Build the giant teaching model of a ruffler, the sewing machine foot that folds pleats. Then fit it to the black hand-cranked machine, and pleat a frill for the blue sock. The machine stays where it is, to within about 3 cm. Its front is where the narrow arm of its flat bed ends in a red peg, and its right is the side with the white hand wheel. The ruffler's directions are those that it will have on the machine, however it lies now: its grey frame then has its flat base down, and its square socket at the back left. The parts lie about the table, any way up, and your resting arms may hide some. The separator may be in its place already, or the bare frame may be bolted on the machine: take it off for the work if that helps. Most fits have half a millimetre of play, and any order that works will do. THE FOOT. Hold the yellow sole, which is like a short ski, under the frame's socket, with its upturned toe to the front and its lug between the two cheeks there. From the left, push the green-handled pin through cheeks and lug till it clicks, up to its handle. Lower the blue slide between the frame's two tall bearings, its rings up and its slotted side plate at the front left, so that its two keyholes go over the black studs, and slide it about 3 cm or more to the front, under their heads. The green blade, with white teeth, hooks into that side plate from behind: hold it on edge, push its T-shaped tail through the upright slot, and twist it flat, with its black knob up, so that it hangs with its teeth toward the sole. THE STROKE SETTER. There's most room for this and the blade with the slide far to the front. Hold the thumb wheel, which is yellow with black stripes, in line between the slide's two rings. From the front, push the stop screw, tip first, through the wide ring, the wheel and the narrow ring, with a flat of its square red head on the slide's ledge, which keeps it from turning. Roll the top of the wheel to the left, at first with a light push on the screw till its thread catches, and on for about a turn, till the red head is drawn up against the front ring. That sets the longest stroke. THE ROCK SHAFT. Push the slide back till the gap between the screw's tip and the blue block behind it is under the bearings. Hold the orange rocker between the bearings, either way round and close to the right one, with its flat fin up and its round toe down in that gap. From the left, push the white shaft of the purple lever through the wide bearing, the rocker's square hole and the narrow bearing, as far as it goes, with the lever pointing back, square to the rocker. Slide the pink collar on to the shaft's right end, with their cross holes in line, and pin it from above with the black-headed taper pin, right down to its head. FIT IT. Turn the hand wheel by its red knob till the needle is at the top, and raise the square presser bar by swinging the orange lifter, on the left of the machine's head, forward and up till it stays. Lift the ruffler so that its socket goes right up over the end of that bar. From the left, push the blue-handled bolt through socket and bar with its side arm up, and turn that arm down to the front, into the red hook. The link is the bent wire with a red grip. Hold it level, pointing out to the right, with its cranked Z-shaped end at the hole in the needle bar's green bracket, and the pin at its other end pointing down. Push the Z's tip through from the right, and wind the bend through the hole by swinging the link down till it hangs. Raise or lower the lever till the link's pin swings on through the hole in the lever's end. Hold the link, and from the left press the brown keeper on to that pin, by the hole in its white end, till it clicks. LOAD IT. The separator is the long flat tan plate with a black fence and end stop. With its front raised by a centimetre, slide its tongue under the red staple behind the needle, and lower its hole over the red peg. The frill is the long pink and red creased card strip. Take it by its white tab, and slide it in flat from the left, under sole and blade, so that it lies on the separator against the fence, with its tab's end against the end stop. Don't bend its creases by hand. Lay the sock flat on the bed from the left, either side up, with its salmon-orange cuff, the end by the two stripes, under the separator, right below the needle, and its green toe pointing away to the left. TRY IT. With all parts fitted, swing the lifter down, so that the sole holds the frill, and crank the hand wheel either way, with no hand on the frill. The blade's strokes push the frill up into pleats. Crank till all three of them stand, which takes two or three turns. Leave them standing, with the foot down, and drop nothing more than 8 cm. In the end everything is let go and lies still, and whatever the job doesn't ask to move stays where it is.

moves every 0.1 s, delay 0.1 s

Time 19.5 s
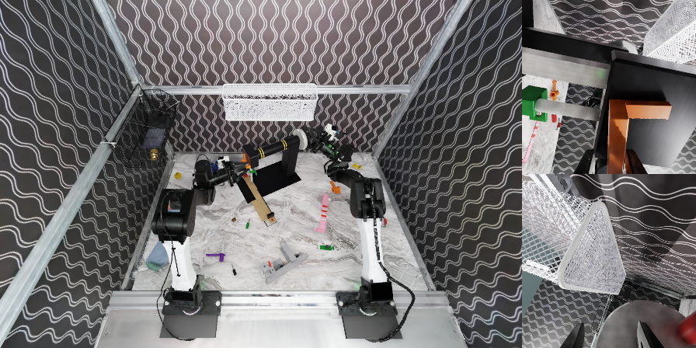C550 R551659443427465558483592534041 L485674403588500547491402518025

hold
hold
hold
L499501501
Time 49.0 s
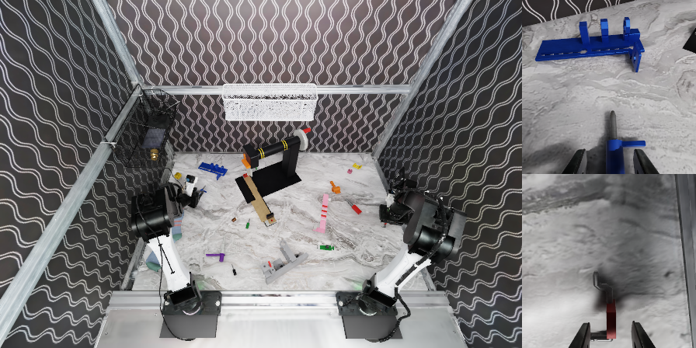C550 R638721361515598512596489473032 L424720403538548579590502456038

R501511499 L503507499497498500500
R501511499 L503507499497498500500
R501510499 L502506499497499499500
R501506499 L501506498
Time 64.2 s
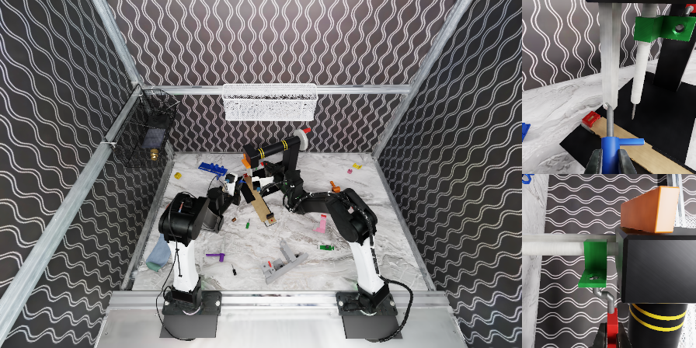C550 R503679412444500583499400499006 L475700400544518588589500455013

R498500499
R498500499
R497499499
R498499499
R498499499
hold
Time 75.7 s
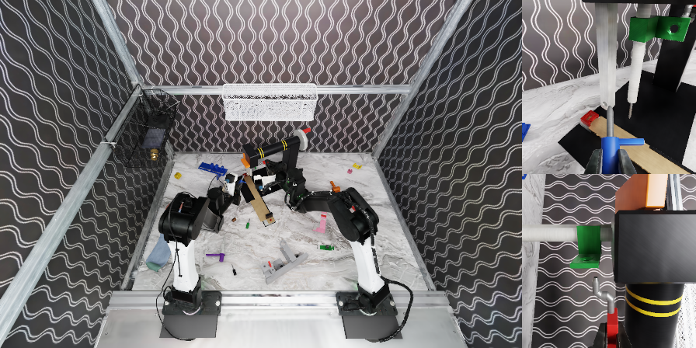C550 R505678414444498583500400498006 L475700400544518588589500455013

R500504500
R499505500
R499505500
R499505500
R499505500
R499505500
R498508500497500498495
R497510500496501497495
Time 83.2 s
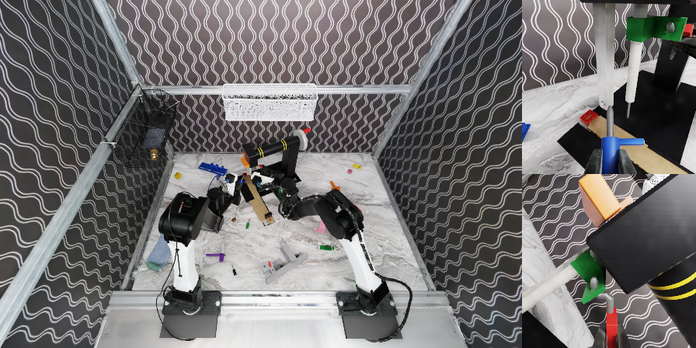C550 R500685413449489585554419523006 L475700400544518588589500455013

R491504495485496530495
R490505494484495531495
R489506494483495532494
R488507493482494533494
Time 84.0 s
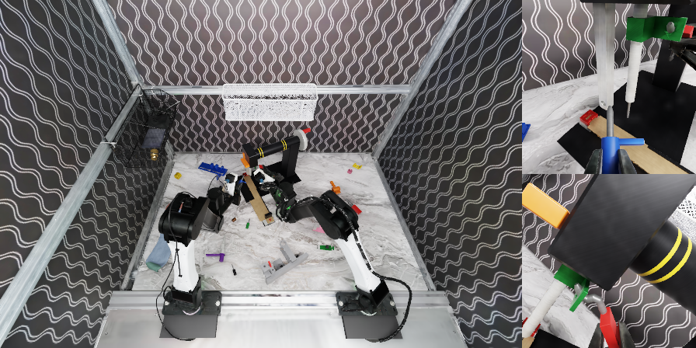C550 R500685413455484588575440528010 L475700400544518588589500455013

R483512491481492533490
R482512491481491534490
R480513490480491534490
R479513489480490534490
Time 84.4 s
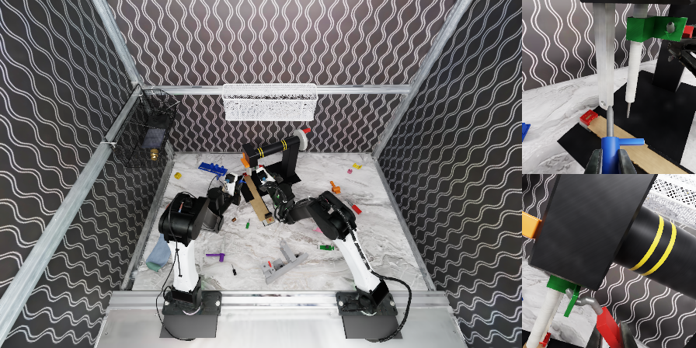C550 R501685413459482589585457530013 L475700400544518588589500455013

R477513489482490529490
R476513488484489525490
R476513488485488522490
R476513488485488521490
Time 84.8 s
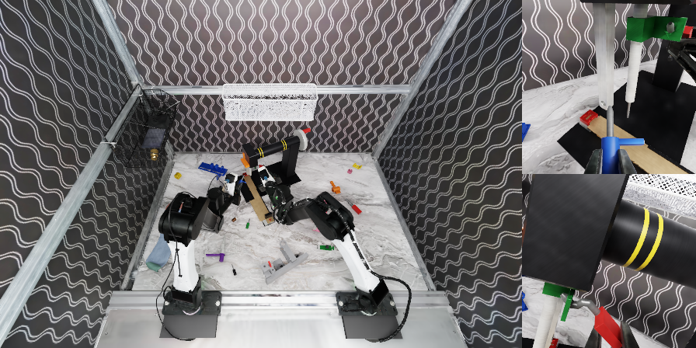C550 R501686413462481591589467530014 L475700400544518588589500455013

R476513488486488520490
R476513488486488520490
R476513488486488520490
R476513488486488519490
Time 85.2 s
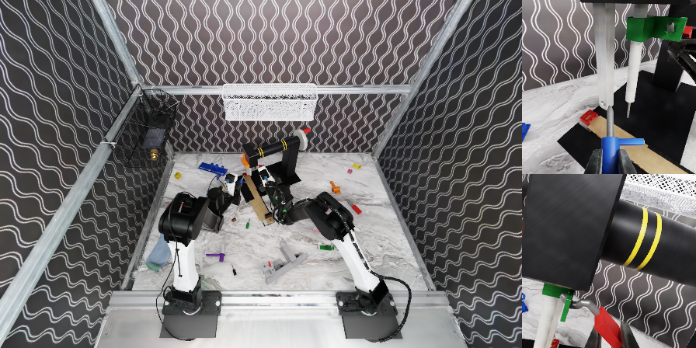C550 R501686413463480591590468530014 L475700400544518588589500455013

R476513488486487519490
R476513488486487519490
R477513488486488518490
R477513488486488518490
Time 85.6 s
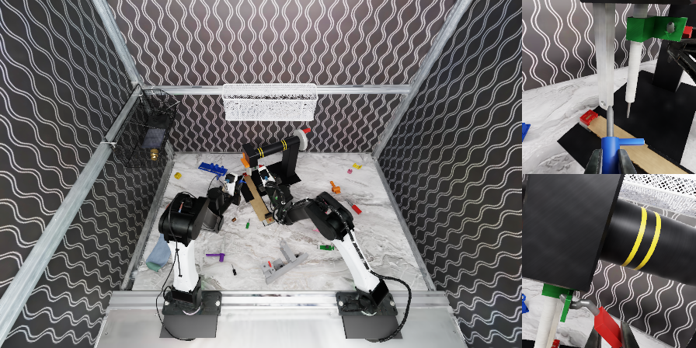C550 R501686413463480591590469530014 L475700400544518588589500455013

R477512488486488518490
R477512488486488518490
R477512489487488517490
R478512489487488517490
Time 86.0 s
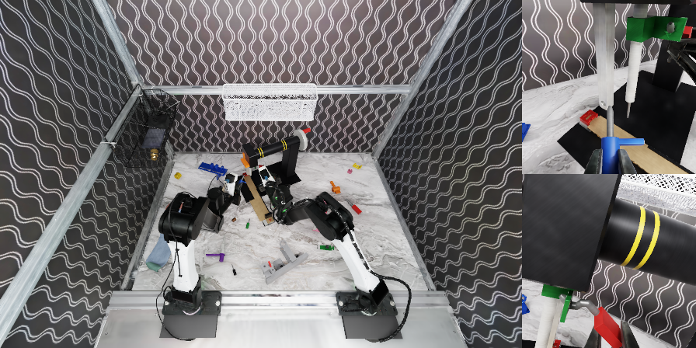C550 R501686413463480591590470530014 L475700400544518588589500455013

R478512489487488517490
R478512489487488516490
R478512489487488516490
R477512489488488516490
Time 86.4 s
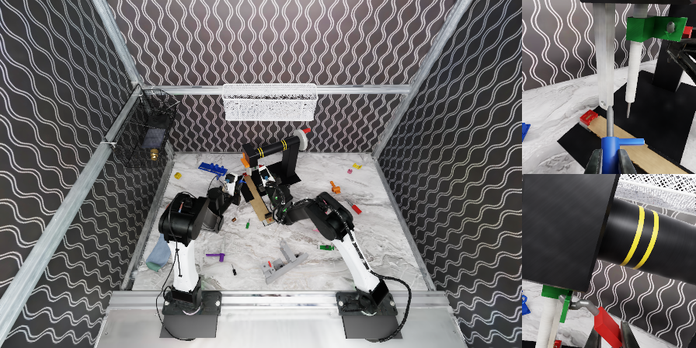C550 R501686413463480591591471530015 L475700400544518588589500455013

R500500500500500500490
hold
hold
R498501499498498503490
R498502499498498503490
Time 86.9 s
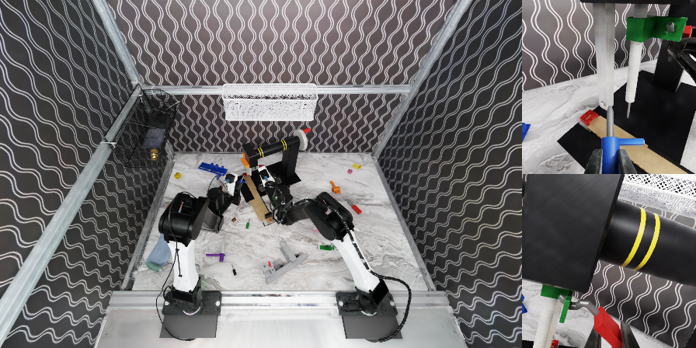C550 R501686413464480591590468529015 L475700400544518588589500455013

R498502499498498503490
R498502499498498503490
R498501499498498503490
R498502499498498503490
R498501499498498503490
R498501499498498503490
R498501500500498498490
R497501500502497494490
R497501500504497489490
R497501500505496485490
R497501500507496480490
R498501500508496477490
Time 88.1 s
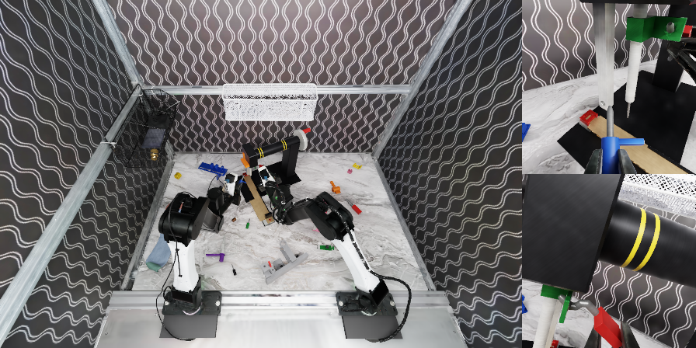C550 R501685413463480591590467530015 L475700400544518588589500455013

R498502500509496475490
R498503500510496471490
R498503500511497469490
R498504499511498467490
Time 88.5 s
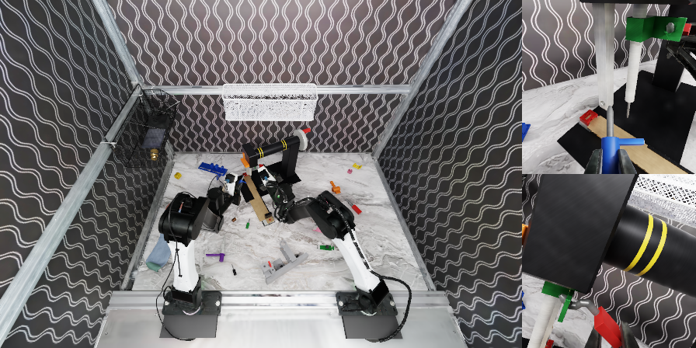C550 R501685413458479588586460531014 L475700400544518588589500455013

R498504499511498466490
R498505499511498465490
R498505499511498464490
R498505499511498464490
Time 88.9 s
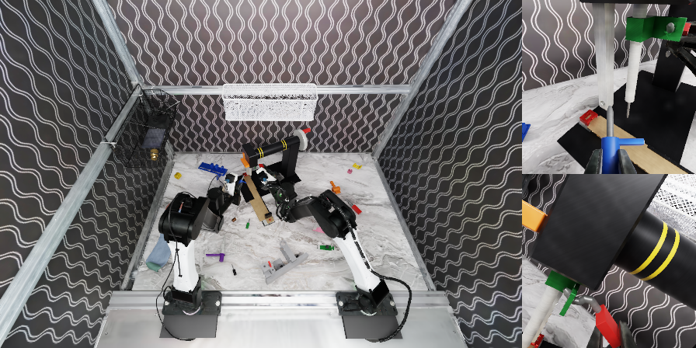C550 R501685414454479586580448530012 L475700400544518588589500455013

R498505499511498464490
R498505499512498464490
R499504499512499464491
R499504499512500465491
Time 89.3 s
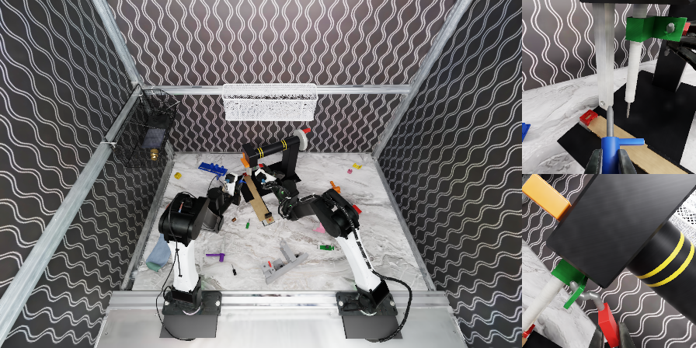C550 R501685414448482584569434529010 L475700400544518588589500455013

R500503499511500466492
R500502498511500467492
R500500498512501468493
R500499498512501469493
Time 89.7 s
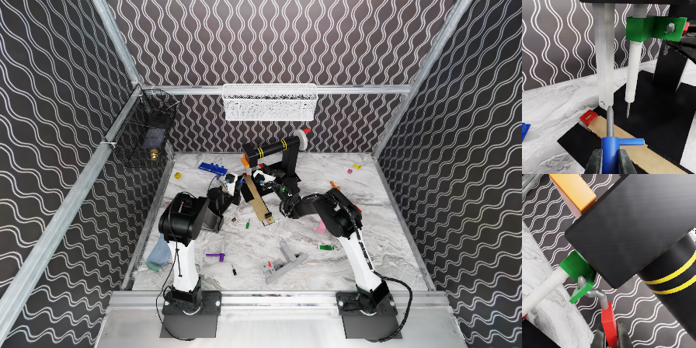C550 R501685414446486583559423526008 L475700400544518588589500455013

R500498498513501470494
R501497498513500470494
R501495498512500473494
R501493497511500476495
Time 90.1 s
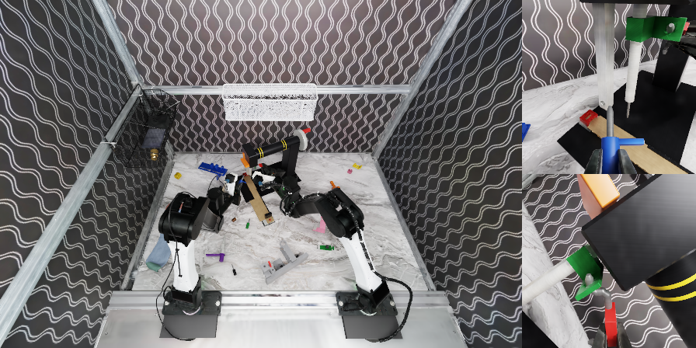C550 R501685415444489582549416522006 L475700400544518588589500455013

R499492496510500481495
R498491495509500484495
R497491495508500486495
R497491495508500488495
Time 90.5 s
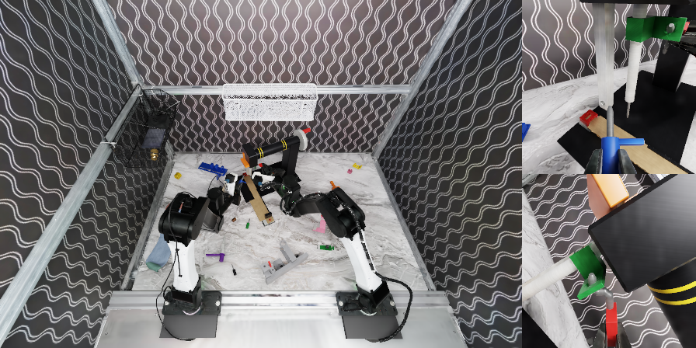C550 R501685415444491582546414522006 L475700400544518588589500455013

R496492494507500489495
R496493494507500490495
R495494494506500492495
R495494494506500493495
R495495494506500492495
R494496494507500491495
R494495494507500491495
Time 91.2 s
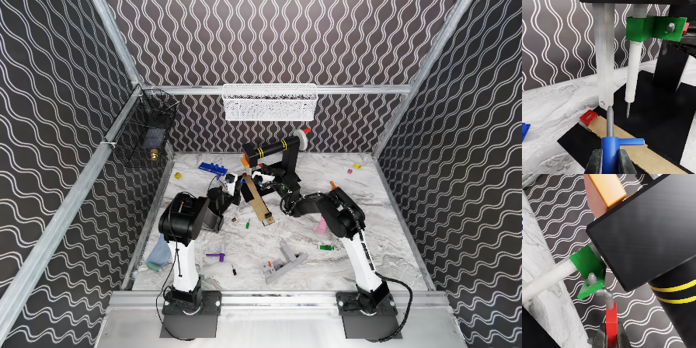C550 R501685415444491582548415524006 L475700400544518588589500455013

R494495494507500490495
R494495494508500490495
R494495494508500490495
R494495494508500490495
R495495494508500490495
R494495494508500490495
R494495494508500490495
R494495494508500490495
R494495494508500490495
R494495494508499490495
R494495494508499490495
R494495494508500490495
R495495494508499490495
R495495494508499490495
R495494493508501488495
R495493493509503486495
R495493492509505484495
R495493492509506482495
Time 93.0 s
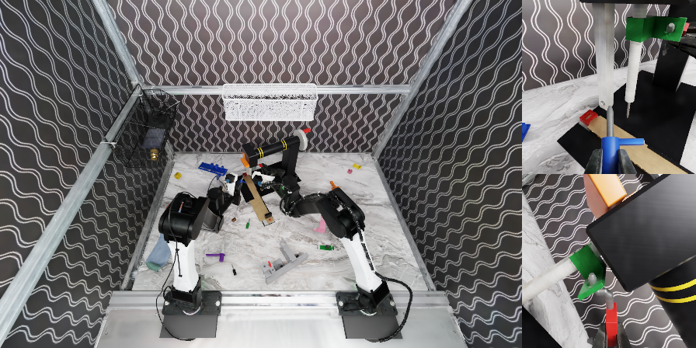C550 R501685414446491583548415523006 L475700400544518588589500455013

R495492492509506480495
R495492492508506479495
R494491492508506478495
R494491492508506478495
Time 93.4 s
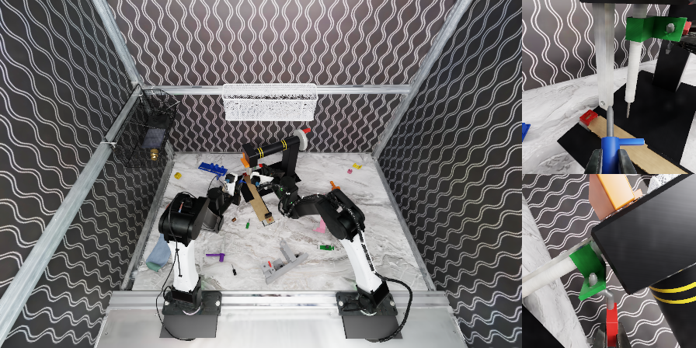C550 R501685414451493587545412518006 L475700400544518588589500455013

R494491492509505477495
R494491491509505477495
R497491493508505477495
R496491493508505477495
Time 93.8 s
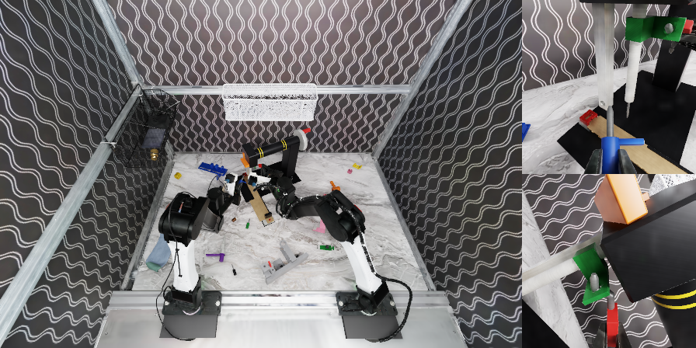C550 R501684413457495590540410514006 L475700400544518588589500455013

R495491493508503479495
R494492493507501482495
R492492493506499484495
R491492493506498485495
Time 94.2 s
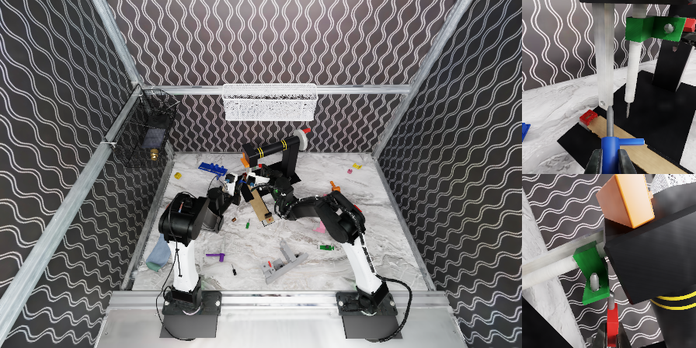C550 R501684413461496592537408512006 L475700400544518588589500455013

R491493493505497485495
R490493493505497486495
R489494493505497487495
R489494493504496488495
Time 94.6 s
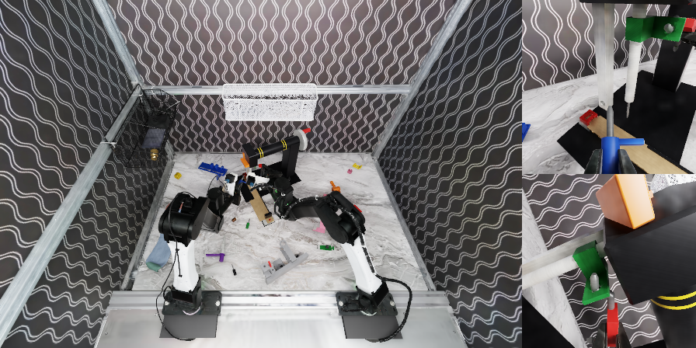C550 R501684413462496592537408512006 L475700400544518588589500455013

R489495493504496489495
R489496493504496490495
R488496493504496490495
R488497493504496490495
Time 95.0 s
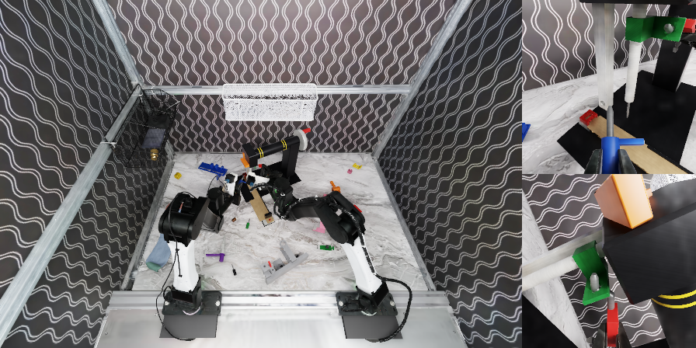C550 R501684412462497593539409513006 L475700400544518588589500455013

R488496493504495490495
R488496493505495489495
R488496493505495488495
R489495493506495487495
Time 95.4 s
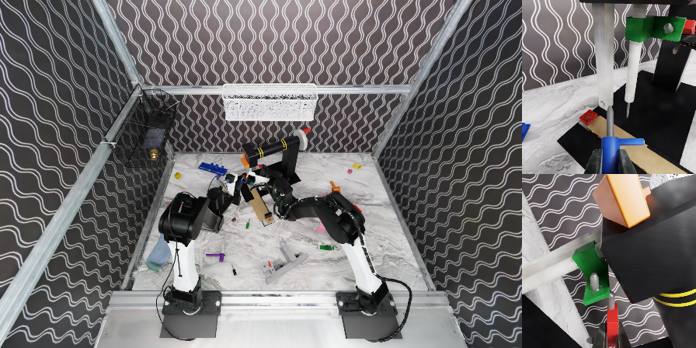C550 R501684412463497593541410514006 L475700400544518588589500455013

R489495493506495487495
R489495493506496487495
R489496493506496488495
R489496493506496488495
R489495493506496488495
R489495493506496488495
R489496493506496488495
R489496493506496488495
R489496493506496488495
R489496493506496488495
R489496493506496488495
R489495493506496488495
R489496493506496488495
R489496493504495491495
R489496493503495494495
R488497493502495496495
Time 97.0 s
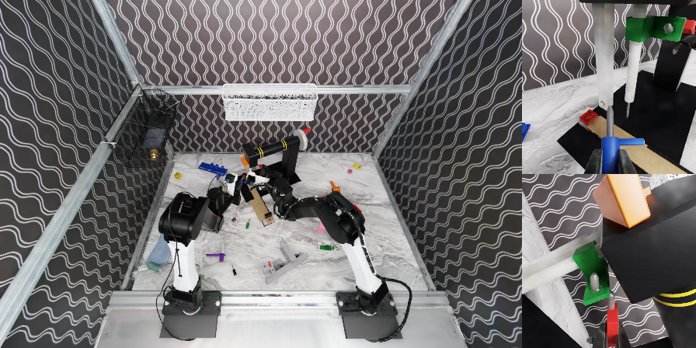C550 R501684412463497593541410514006 L475700400544518588589500455013

R488498493502495498495
R488498493501494500495
R488498493501494501495
R488499492501494502495
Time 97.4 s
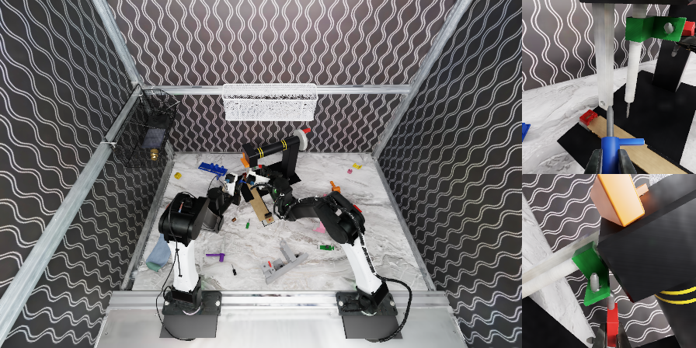C550 R501685412463498593546413517006 L475700400544518588589500455013

R487499492501494502495
R488499493501494503495
R488499493501494503495
R488499493502494503495
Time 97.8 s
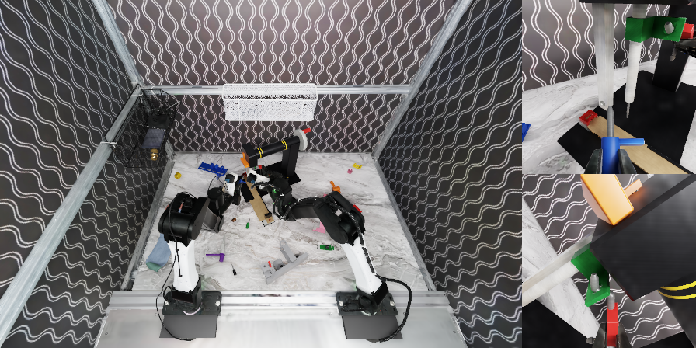C550 R501686412462500593553418521006 L475700400544518588589500455013

R487499493502494504495
R487499493502494504495
R487499493502494504495
R487499493503495504495
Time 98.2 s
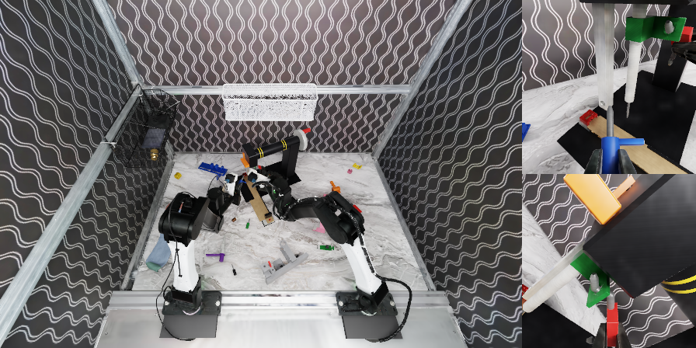C550 R500686412462500592560424525006 L475700400544518588589500455013

R488499493503495504495
R488499493503495504495
R488499493503495504495
R488499493503495504495
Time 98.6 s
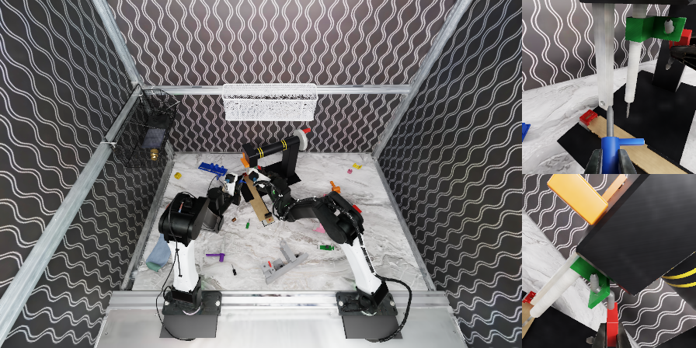C550 R500687412462501592567431528006 L475700400544518588589500455013

R488499493503495504495
R487499492503495504495
R488499493503495504495
R488498493503496504495
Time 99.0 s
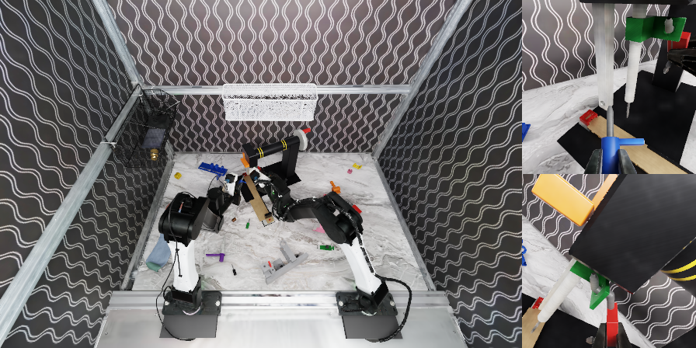C550 R499688411461501592572438531006 L475700400544518588589500455013

R488499493503496504495
R488498493505496501495
R488498493506496498495
R489497493507496496495
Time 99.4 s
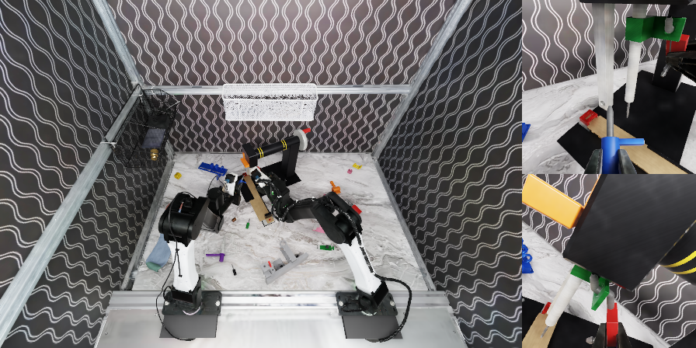C550 R498689411461501592578448534006 L475700400544518588589500455013

R489497493507496495495
R489497493508496494495
R490497493508496494495
R490497493508496494495
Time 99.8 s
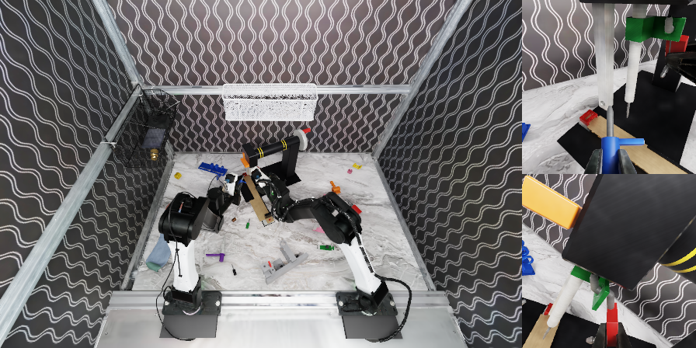C550 R498689411461501592579449534006 L475700400544518588589500455013

R490497493508496493495
R490497493508496493495
R490497493508496493495
R490497493508496493495
R490496494507497493495
R490496494507497493495
R490497494507497493495
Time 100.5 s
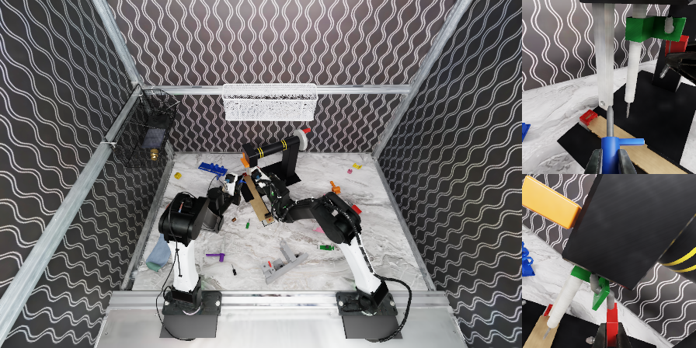C550 R498689411461500592579449534006 L475700400544518588589500455013

R490496493507497493495
R490496493505496498495
R490496493504496502495
R489498493502496506495
R489498493501496509495
R489499493500496510495
R492498494500497511495
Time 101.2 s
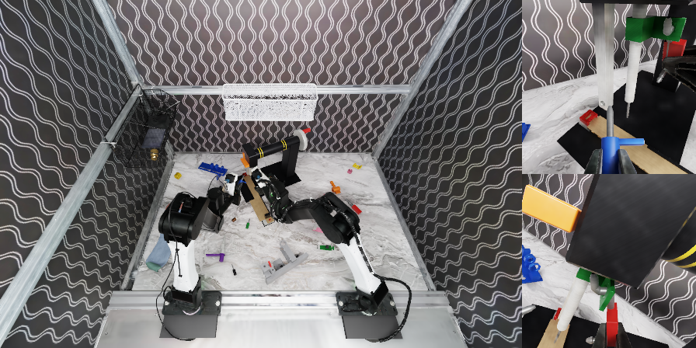C550 R497690410460500592583458537006 L475700400544518588589500455013

R492499494499497511495
R493499494499497512495
R493499494499497512495
R493499494499498511495
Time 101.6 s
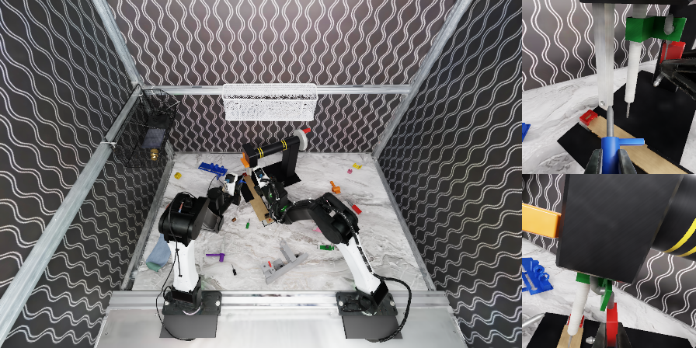C550 R496690410459500591588473539006 L475700400544518588589500455013

R493499494501498507495
R494499495503498502495
R495499495504499499495
R496499495505499497495
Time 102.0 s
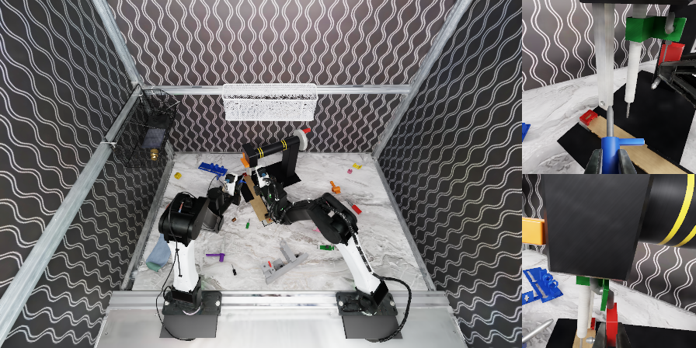C550 R495690410459499591590486541006 L475700400544518588589500455013

R496499496505499496495
R496498496506499495495
R496498496506499495495
R496498496506499495495
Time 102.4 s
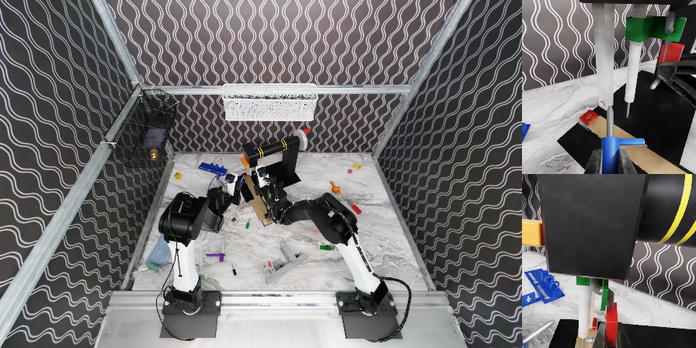C550 R495691410459499591590487541006 L475700400544518588589500455013

R496498496506499495495
R496498496506499494495
R496498496506499494495
R496498496506499494495
R496498496506499494495
R496498496506499494495
R496499496506499494495
R496499496506499494514
R496498496506499494507
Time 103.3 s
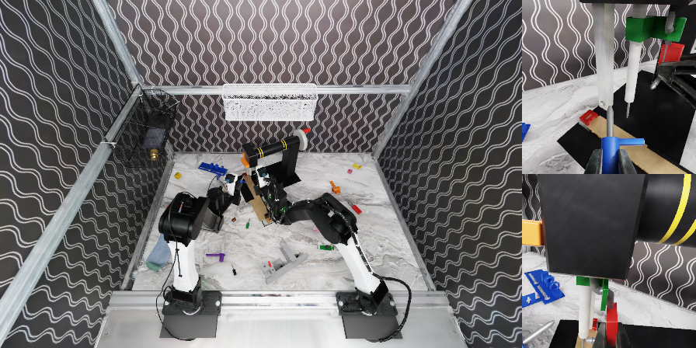C550 R494691410459499591590487541007 L475700400544518588589500455013

R497498496505499494500
R504498501504501495500
R503498501503500497500
R502498501503500497500
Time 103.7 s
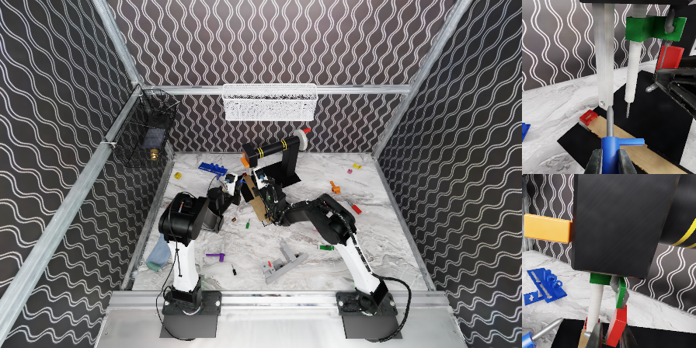C550 R493691408458498591590484541013 L475700400544518588589500455013

R502498501502500498500
R502498501
R502498501
R502498501
R502498500
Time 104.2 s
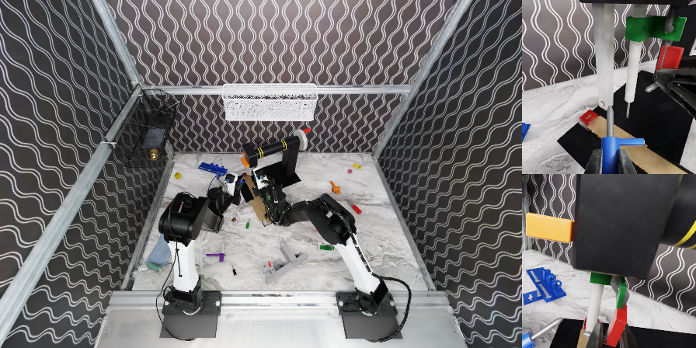C550 R493691408458497591589483541013 L475700400544518588589500455013

R502498500
R502498501
R502498501
R502498501
R502498500
R502498500
R502498501
R502498501
R502499501
R505495496502500500500
R508492492503500501500
R513502484497501498533
R518510478490502494534
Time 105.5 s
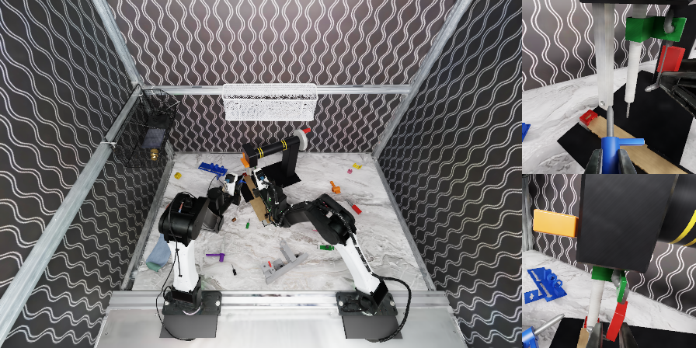C550 R493692406456497590589482543020 L475700400544518588589500455013

R528510477484506490519
R547501490481513490500
R558494498480518489500
R561499497478520488500
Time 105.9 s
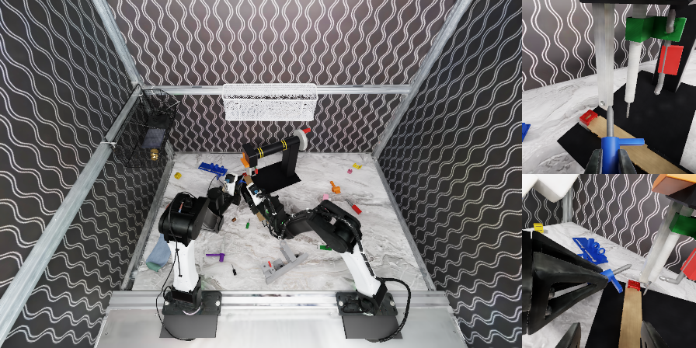C550 R487698389445515582579481558046 L475700400544518588589500455013

R563507492476521485500
R562514485474520482500
R564515482473520481500
R566513481474520480500
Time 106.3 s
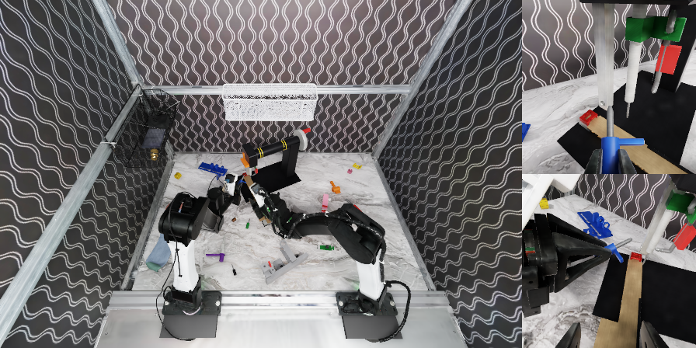C550 R492697381448535578579485560046 L475700400544518588589500455013

R568512480474520479500
R568511478474520478500
R565506479475519478500
R561500479477518479500
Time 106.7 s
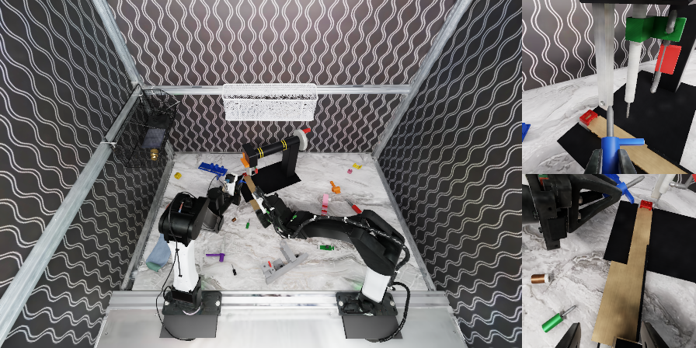C550 R499701367458564564578490561046 L475700400544518588589500455013

R560497479478517480500
R560497478479516480500
R560496477479515480500
R559495477479515479500
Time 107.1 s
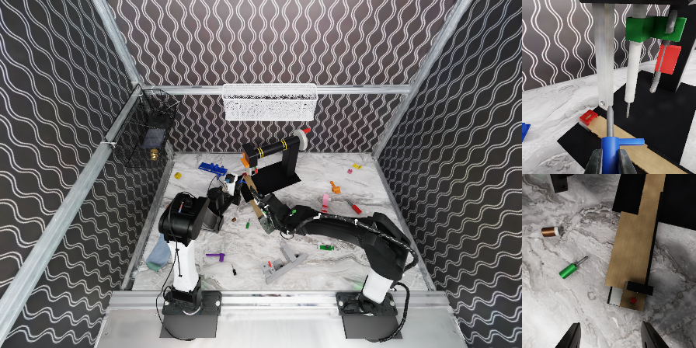C550 R504702355469583547579495561046 L475700400544518588589500455013

R558493477480514479500
R557493477480513479500
R557496476480512478500
R557499475479511477500
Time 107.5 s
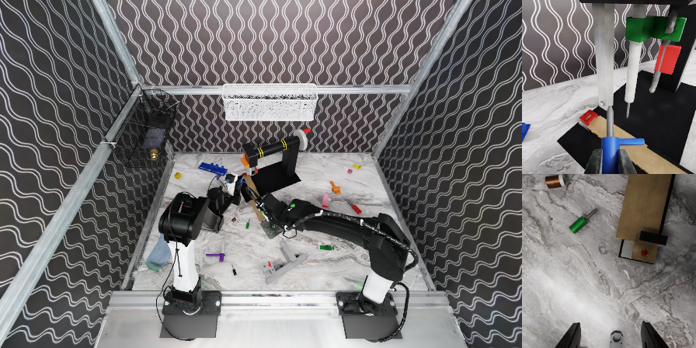C550 R509700344478594528580501560046 L475700400544518588589500455013

R556502475478510476500
R556505475478510475500
R556505475478509475500
R554503478481508476500
